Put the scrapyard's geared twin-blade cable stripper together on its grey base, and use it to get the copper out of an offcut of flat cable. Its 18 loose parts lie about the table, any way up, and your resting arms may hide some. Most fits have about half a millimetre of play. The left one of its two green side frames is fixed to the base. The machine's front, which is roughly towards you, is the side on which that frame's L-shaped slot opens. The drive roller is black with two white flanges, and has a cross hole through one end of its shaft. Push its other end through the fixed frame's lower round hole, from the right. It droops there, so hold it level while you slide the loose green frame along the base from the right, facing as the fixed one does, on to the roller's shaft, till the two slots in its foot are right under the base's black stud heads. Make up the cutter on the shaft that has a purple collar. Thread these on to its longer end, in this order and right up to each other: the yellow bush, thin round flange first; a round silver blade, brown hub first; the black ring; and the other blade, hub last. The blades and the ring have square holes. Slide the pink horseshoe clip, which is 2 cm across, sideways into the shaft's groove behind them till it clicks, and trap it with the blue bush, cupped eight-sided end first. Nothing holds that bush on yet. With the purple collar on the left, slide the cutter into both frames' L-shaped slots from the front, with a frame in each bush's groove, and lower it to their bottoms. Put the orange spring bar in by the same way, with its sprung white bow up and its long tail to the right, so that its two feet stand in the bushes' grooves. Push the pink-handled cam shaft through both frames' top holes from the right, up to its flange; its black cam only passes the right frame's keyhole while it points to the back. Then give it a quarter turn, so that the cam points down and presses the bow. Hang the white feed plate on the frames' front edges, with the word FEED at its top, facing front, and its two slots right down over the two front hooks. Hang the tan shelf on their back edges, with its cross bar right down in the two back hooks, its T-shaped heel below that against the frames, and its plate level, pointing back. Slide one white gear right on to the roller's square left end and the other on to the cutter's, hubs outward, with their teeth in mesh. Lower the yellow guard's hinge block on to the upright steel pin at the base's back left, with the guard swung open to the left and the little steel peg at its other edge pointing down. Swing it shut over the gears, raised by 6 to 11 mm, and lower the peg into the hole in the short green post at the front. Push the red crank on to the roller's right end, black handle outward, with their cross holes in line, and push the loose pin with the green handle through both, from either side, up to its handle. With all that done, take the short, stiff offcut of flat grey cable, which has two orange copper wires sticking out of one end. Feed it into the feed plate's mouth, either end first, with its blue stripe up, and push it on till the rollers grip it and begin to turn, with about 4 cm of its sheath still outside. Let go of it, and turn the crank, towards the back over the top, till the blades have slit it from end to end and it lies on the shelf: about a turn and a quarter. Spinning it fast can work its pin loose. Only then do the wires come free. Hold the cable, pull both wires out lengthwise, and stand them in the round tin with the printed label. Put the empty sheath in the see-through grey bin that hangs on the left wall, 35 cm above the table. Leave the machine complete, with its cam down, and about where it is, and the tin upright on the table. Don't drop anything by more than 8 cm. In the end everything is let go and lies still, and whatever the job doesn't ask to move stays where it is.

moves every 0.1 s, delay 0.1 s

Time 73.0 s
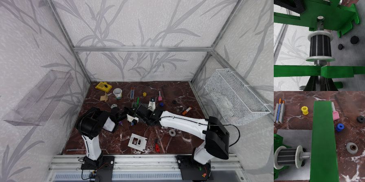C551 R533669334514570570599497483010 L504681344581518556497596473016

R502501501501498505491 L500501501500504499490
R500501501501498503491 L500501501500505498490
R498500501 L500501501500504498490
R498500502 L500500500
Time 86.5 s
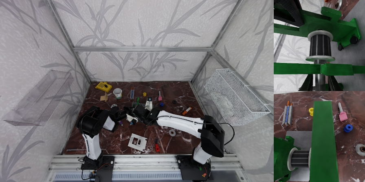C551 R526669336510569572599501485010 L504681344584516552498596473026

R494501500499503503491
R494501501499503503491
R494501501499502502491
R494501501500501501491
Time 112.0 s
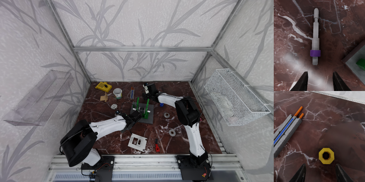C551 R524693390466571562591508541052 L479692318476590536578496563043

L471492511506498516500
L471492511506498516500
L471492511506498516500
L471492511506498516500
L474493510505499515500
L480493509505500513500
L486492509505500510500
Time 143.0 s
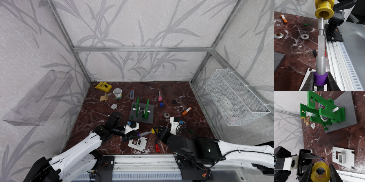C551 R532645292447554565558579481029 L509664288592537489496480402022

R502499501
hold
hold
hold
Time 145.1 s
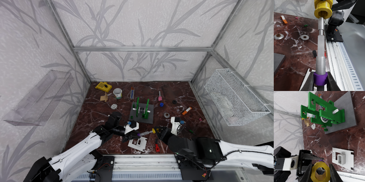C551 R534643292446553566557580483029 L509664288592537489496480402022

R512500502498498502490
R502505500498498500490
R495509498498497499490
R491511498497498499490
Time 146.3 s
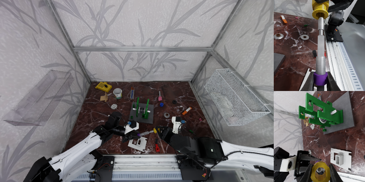C551 R535646293447554565559579483029 L509664288592537489496480402022

R495500499498500503490
R495500498498499503490
R495500498498500503490
R495500498498499503490
R496500499498500503490
R496500499498500503490
R496500499498500503490
R496500499498500503490
R496500499498500503490
R496500499498500503490
R496500499
R497501499
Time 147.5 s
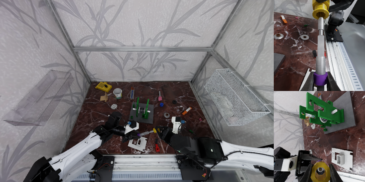C551 R534646293446553565557580482029 L509664288592537489496480402022

R498501499
R499501499
hold
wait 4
R496504500
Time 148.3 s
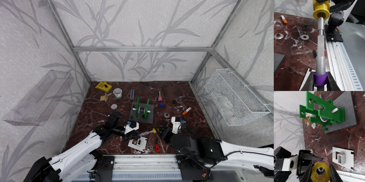C551 R534646292445553564556581482029 L509664288592537489496480402021

R493507500500499501490
R489509500
R488507500
R486505499
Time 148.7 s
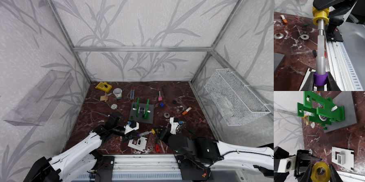C551 R532649292445554564557580481029 L509664288592538489497480402022

R486505499
R487505499
R487505500
R487505499
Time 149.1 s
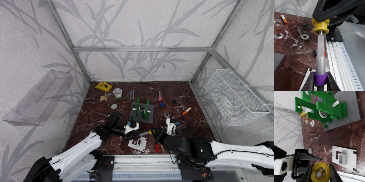C551 R528652292444554563557580482029 L509664288592538489497480402022

R488505500
R488505500
R488507500
R488506500
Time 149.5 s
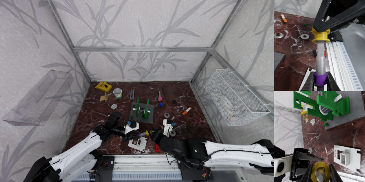C551 R523654291444554563556581482029 L509664288592538489497479402022

R489506500
R489506500
R489507501
R489507501
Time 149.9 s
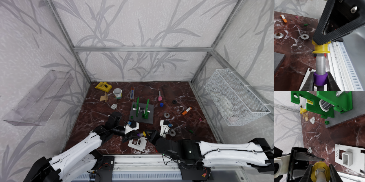C551 R519657291444554563556581482029 L509664288592538489497480402021

R489507501
R493504500
R494504500
R495504501
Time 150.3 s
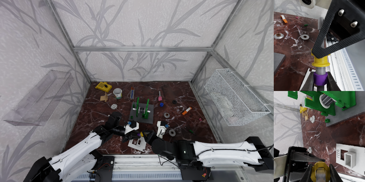C551 R517658291443553563556581482029 L509664288592537489497480402021

R494505501
R494505501
R494505500
R493506500
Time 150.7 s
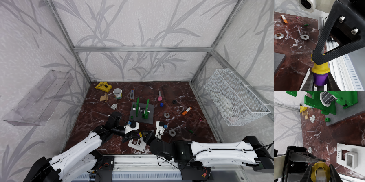C551 R514660291443553563556581482029 L509664289592538489497480402021

R494504500
R496503500
R497501500 L501498499
R497501500 L501497499
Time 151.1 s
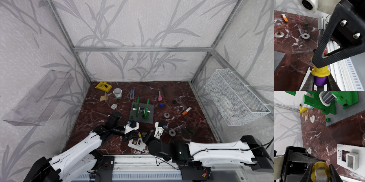C551 R514661291444553564556581482029 L509664289592539490498479402021

R497501500 L501497499
R497501500 L500497499
R497501500 L500497499
R497501499 L501497499
R497501499 L501497499
R498501499 L501497499
R498500499 L501497499
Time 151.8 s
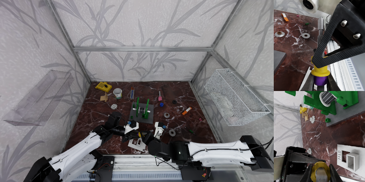C551 R514661291445553565556581482029 L509665289592539490499479402021

R498500499 L501497499
R498500499 L501497499
R498500499 L501497499
R496502499501498498490 L501497499
R495504499502496496490 L501497499
R493506499503494494490 L501497499
R492508499504492493490 L502496498
R493507499504493493490 L502496498
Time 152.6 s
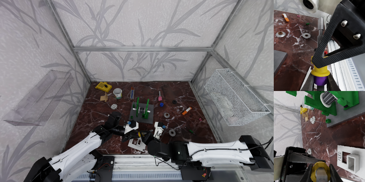C551 R513661292445552566557581484029 L508665290592539491499481402021

R494507498503493494490 L503496497
R494506497502494495490 L503495496499502498490
R495506497501494495490 L504495496498502498490
R495506497501494495490 L504495496498502498490
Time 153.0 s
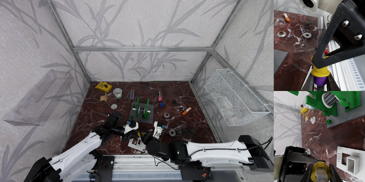C551 R513661292445551566558580486029 L508665290591540492499481402021

R495506497501494496490 L504494496498502497490
R495506497501495496490 L504494496498502497490
R495506497500495496490 L504494496498502497490
R495506497500495496490 L504494496498502497490
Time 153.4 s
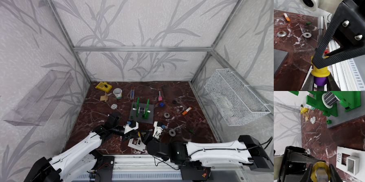C551 R513661292445552566559580486029 L508665290591540492499481402021

R495506497500495496490 L504494496498502497490
R495506497500495496490 L504494496499502497490
R495506497500495496490 L504494496499502497490
R495506497500495496490 L504494496499502497490
R498504498501496496490 L504493496499502497490
R500502498502498497490 L504493496499502497490
R500502498502497495490 L504493496499502497490
R500503498501496493490 L504493496499502497490
R500503497500494493490 L504493496499502497490
R500503496499493493490 L503494496498502497490
R499504496498492496490 L503495495498502498490
R498504495497492497490 L503495495498502498490
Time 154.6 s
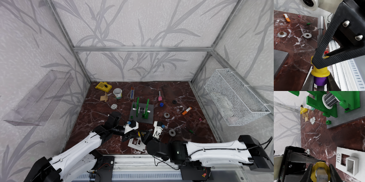C551 R513661292446552566560579487029 L508665290592539492499481402021

R498504494498493499490 L503495495498502498490
R498504494499494501490 L503495495
R498504495500496501490 L503496495
R498504497501498500490 L502495496500502498490
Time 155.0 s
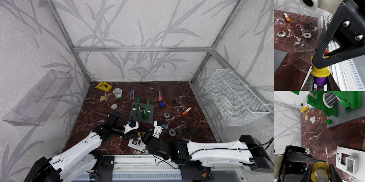C551 R513661292444552565559580488029 L509665290592539492500479402021

R498504497500498498490 L502496496500502498490
R499505497500497496490 L502496496501503498490
R498505496500497496490 L502495496501503498490
R498505496500497496490 L502495496501502498490
R498504496500497496490 L502496496501502498490
R498505496499497496490 L502496496501502498490
R498505496499496497490 L502495496501502498490
R498505496499496497490 L502496496501502498490
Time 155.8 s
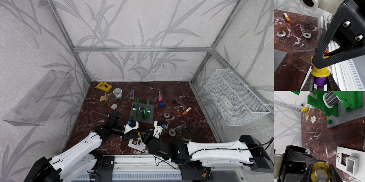C551 R513661292444552565559580488029 L509665290592539492500479402021

R498504497500497497490 L502496496501502498490
R499504497500497497490 L502496496501502498490
R499504497500497497490 L502495496501502498490
R498504497500497497490 L502496496501502498490
R498504497500497497490 L502496496501502498490
R498504497500497497490 L502496496501502498490
R498504496499497497490 L502496496501502498490
R499505497501499497490 L502496496501502498490
R499506497502501497490 L502496496501502498490
R499507497502500495490 L502496496501502498490
R500507497501498493490 L502495497
R500506497499495493490 L502494498
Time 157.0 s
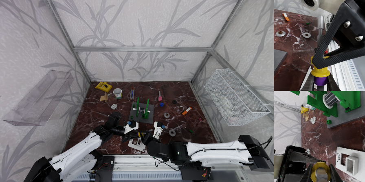C551 R513661292446551567560579488029 L508665289592539491499480402021

R500506497497493493490 L502494498
R499505497496492495490 L502494498
R498505495495491498490 L502495498
R498505495497492500490 L502495498
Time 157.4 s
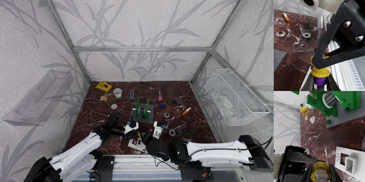C551 R513661292445553565561579487029 L509665289592539491500479402021

R498504495498494503490 L502495498501502498490
R497505495500497503490 L502495498501502498490
R497504496502500502490 L502495498502502498490
R498505497501499498490 L502495498502502498490
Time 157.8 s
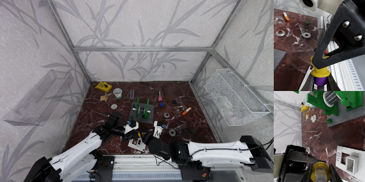C551 R513661292443551565559580489029 L509665289592539491500478402021

R499505497500498495490 L502495498502503498490
R499505498498497496490 L502495498502503498490
R499505498498497496490 L502495498502503498490
R499505498498497496490 L502495498502502498490
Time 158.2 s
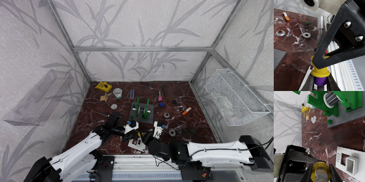C551 R513661292444551565559580489029 L509665289592539491500478402021

R498505497498497496490 L502495498502502498490
R498505497498497497490 L502495498502502498490
R498505497498497497490 L501495498502502498490
R498505497498497497490 L501495498502502498490
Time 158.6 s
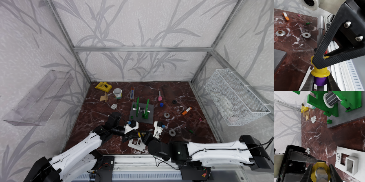C551 R513661292444551565560579489029 L509665289592539491500478402021

R498505497498497497490 L501495498502502498490
R499505497498497497490 L502495498502502498490
R499505497498497497490 L502495498502502498490
R499505497498497497490 L501495498502502498490
R499505497498497497490 L501495498502502498490
R499505497498497497490 L501495498502502498490
R496507498499497494490 L501495498502502498490
R493508499500497490490 L501495498502502498490
R492508499500497489490 L501495498501502498490
R494507499500496492490 L502495498
R495506498500496495490 L503495497
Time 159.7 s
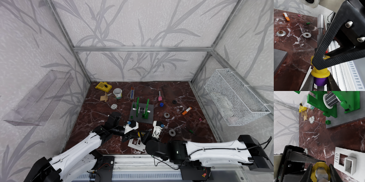C551 R512661292448555566565575489029 L508666290591540492500479402022

R496507498500496496490 L503493497501502497490
R496508498500496496490 L504493497501503497490
R496507498500497497490 L504493497501503497490
R495507498500496497490 L504493497501502497490
R496507498500496497490 L504493497501502497490
R496507498500497497490 L504493497501503497490
R495507497500496497490 L504493497501503497490
R496507498500497497490 L504492497501503497490
R496507499500497497490 L504493497501502497490
R496507499500497497490 L504493497501502497490
R496507498500497497490 L504493497501503497490
R499506499501498497490 L504492497501503497490
R502505499502499497490 L504492497501503497490
R502505500502500497490 L504492497501503497490
R502506499501499496490 L504492497501503497490
R502506499501498494490 L504492497501503497490
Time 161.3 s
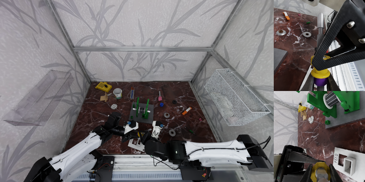C551 R512661292448555566565575490029 L508666290591540492500479402021

R502506499499496494490 L503493497501502497490
R502506498498495494490 L503493497501502497490
R501506498498494495490 L503493497500502497490
R501506497497494497490 L503493497500502498490
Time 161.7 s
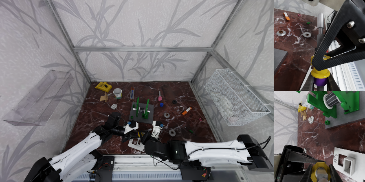C551 R512661292448555566566574490029 L508666290592539492500480402021

R500506496497495499490 L503494497500503498490
R500506496498496500490 L503494497501503498490
R500506497500498501490 L503494497501503498490
R500506498501499501490 L503494497501503498490
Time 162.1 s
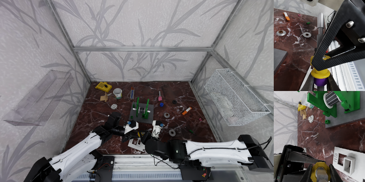C551 R513661292447555564565575490029 L508666290592539492500479402021

R500506498501499498490 L503494497501502498490
R501507499500498496490 L503494498501502498490
R501507498500498496490 L503494498501502498490
R501506498500498496490 L503494498501503498490
R501506499500498496490 L503494498501503498490
R501506499500498496490 L503494498501502498490
R501506499500498496490 L503494498501502498490
R501506499500498496490 L503494498501502498490
R501506499500498496490 L503494498501503498490
R501506499500498496490 L503494498501503498490
R501506499500498496490 L503494498501502498490
R501506499500498496490 L503494498501502498490
R501506499500498496490 L503494498501502498490
R501506499500498496490 L503493498501502498490
R501506499500498496490 L503494498501502498490
R502508500502500496490 L503494498501503498490
R502509500503502497490 L503494498501503498490
R502509500503501494490 L503494498501502498490
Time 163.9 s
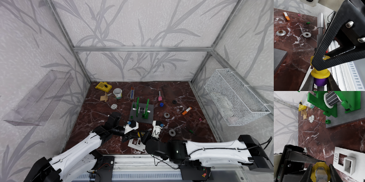C551 R513661292447554566565575491029 L508666289591540492500479402022

R503510499501500492490 L503494498501502498490
R503510499498497492490 L503494498500502498490
R503510498496495492490 L503493498500502498490
R502510498496494495490 L503494498500502498490
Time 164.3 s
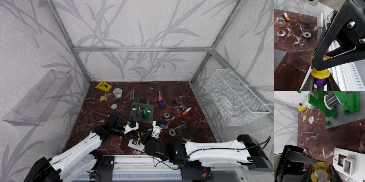C551 R513661292448555566566574490029 L508666289592539492500480402022

R501509496495493498490 L502494498500502498490
R500509496497494500490 L502494498500502498490
R500509496498496502490 L502494498500502498490
R500509497500499502490 L502494498501502498490
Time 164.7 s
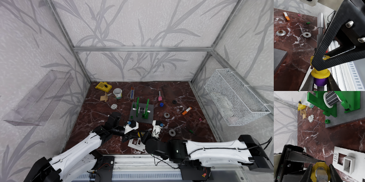C551 R513661292446555564565575490029 L508666289591539492500479402022

R500508498502501501490 L502494498501503498490
R501508499501500497490 L503493498501503497490
R502508499500499495490 L503493498502503497490
R502509499499499495490 L503493498502503497490
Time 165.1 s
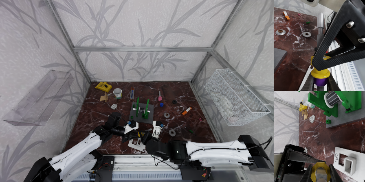C551 R513661292446554565564576491029 L508666289591540492501478402022

R502508499499499495490 L503493498502503497490
R502508499499499495490 L503493498502503497490
R502508499499499496490 L503493498502503497490
R502508499499499496490 L503493498502503497490
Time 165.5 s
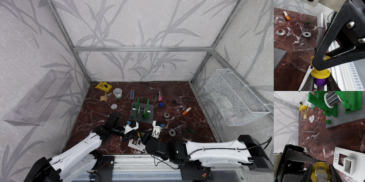C551 R512661292446554565565575491029 L508666289591540492501478402022

R502508499499499496490 L503493498502503497490
R502508499499499496490 L503493498502503497490
R502508499499499496490 L503493498502503497490
R502508499499499496490 L503493498502503497490
R502508499499499496490 L503493498502503497490
R502508499499499496490 L502493498501503497490
R502508499499499496490 L502493498501502497490
R502508499499499496490 L503493498502503497490
R501503501500500499522 L503493498502503497490
R500497503500500502522 L502493498502503497490
R501496503500501502515 L501496500
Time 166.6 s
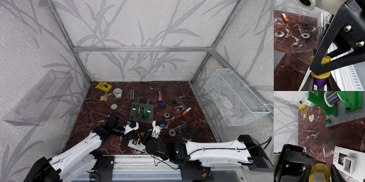C551 R512662292447555564566575491049 L510663288593535488495480402022

R501494503501501503500 L497505504499497503490
R500494502500500503500 L497506504499497503490
R500495502500500503500 L497506504499497503490
R500495502500500503500 L497506505499497503490
R500495502500500503500 L497506504499497503490
R500495502500500503500 L497506504499497503490
R500495502500500503500 L496506504499497503490
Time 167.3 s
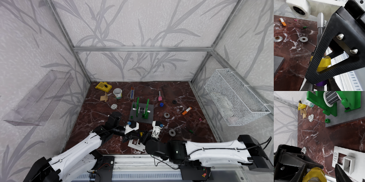C551 R512662292446555564566575491050 L510662288593535488494481402022

R500496502 L496507504498496504490
R499497502 L496508505498496504490
R500497502 L496509505498496504490
R500498502 L496509505498496505490
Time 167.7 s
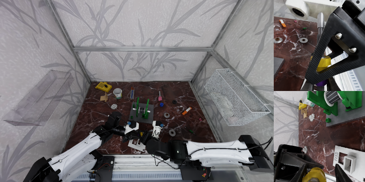C551 R512661292445555563564576490050 L510662288593534487493482402022

R500498502 L496509505498496505490
R499498502 L496509504498496505490
R500498502 L496509504498496505490
R500498502 L496510504497496505490
R499498502 L496509505498496505490
R499498502 L496509505498496505490
R500498502 L496510504497496505490
R509489504 L496509504497496505490
R519480505 L496509504498496505490
R528472506 L495510505497496505490
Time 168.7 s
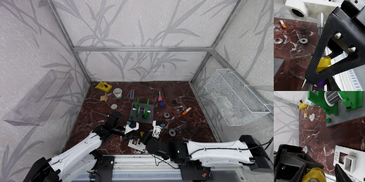C551 R514657291442553561562578491050 L511659288594531486491484402022

R536470508502502498500 L493517505496494507490
R540472510502503495500 L492522505495493509490
R540473510502503494500 L491524506495492510490
R540476508501502492523 L491526509495491511490
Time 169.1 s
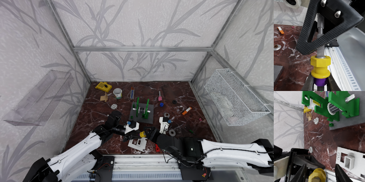C551 R523647294442551563559580490055 L512657286594528483487485402022

R541480509501502491523 L490527510494490511490
R542507517498506482512 L490527510494490511490
R542533523495509475500 L490528511494490512490
R545554524489511469500 L491528511494489512490
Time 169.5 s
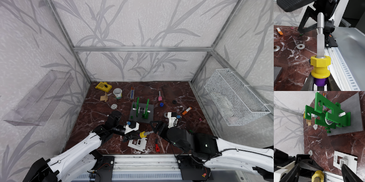C551 R533646300450556566565575485073 L512657286594528482486485402022

R548562521485511468500 L491528511494489512490
R551567513481511469500 L490528512494489512490
R553567507479511471500 L490528512494489512490
R555567498476511473500 L490528512494489512490
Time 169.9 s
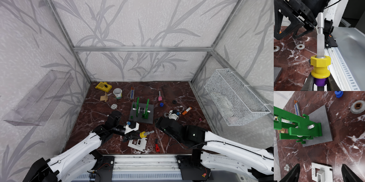C551 R547668308482580557580546461073 L512657286594528482486486402022

R557564491473512475500 L491529511494489512490
R556556483473513478500 L491529511494489512490
R555550478473513480500 L491528510494489512490
R548538475476511484500 L491528510494489512490
